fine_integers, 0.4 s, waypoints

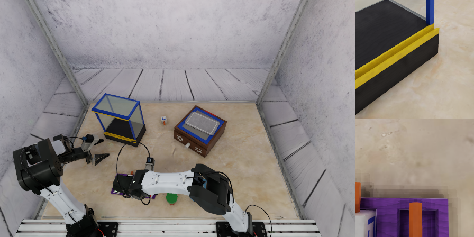R 187 81 53, 52 -4 -85, -11 -99 -2, 30. L 351 327 78, 49 -79 -37, -86 -51 -6, 91. Camera -141 -46 879, 65 0 -76, 0 -100 0
18723,8082,5335,30075,-1744,8499,2983,35088,32699,7839,19311,-11538,13509,9129

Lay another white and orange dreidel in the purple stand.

19350,8023,4656,29902,-1638,8625,2408,35087,32767,7811,19307,-11533,13480,9220
